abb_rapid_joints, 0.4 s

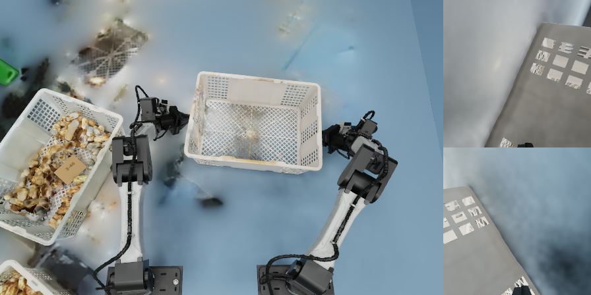R joints -33 170 120 -23 -51 33, 522 -391 34, 58 56 -60, -57 -26 -78, 0. L joints 4 176 124 -1 58 -56, 590 113 42, 39 -82 -42, 39 -27 88, 0. Camera 67 4 1059, 36 -1 -93, -1 -100 1
T_ROB_R: MoveAbsJ [-32.8,170.0,119.8,-22.7,-51.3,33.5], vmax, fine, tool0;
T_ROB_R: g_MoveTo 0.0;
T_ROB_L: MoveAbsJ [4.3,176.0,124.3,-0.7,57.8,-55.6], vmax, fine, tool0;
T_ROB_L: g_MoveTo 0.0;

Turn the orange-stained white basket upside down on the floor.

T_ROB_R: MoveAbsJ [-29.6,169.1,119.2,-22.7,-52.1,35.2], vmax, fine, tool0;
T_ROB_L: MoveAbsJ [2.1,175.5,123.3,-0.1,57.8,-55.5], vmax, fine, tool0;
